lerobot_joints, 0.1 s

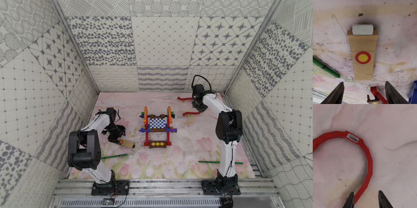R joints 10 124 107 -54 20 59, 496 -274 86, 33 -28 -90, -78 -62 -9, 36. L joints 2 95 62 -61 14 -70, 261 278 61, -7 -26 -96, 95 -30 1, 63. Camera -118 57 881, 64 -1 -77, 0 -100 0
{"right_j1.pos": 10.3, "right_j2.pos": 124.4, "right_j3.pos": 106.9, "right_j4.pos": -54.2, "right_j5.pos": 19.6, "right_j6.pos": 59.5, "right_grip.pos": 40, "left_j1.pos": 2.5, "left_j2.pos": 95.0, "left_j3.pos": 62.0, "left_j4.pos": -61.4, "left_j5.pos": 14.0, "left_j6.pos": -69.6, "left_grip.pos": 69}

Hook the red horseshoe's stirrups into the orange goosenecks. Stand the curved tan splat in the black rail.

{"right_j1.pos": 9.0, "right_j2.pos": 127.8, "right_j3.pos": 108.0, "right_j4.pos": -54.6, "right_j5.pos": 19.4, "right_j6.pos": 60.3, "right_grip.pos": 41, "left_j1.pos": 2.4, "left_j2.pos": 95.0, "left_j3.pos": 62.0, "left_j4.pos": -61.6, "left_j5.pos": 13.2, "left_j6.pos": -69.9, "left_grip.pos": 70}
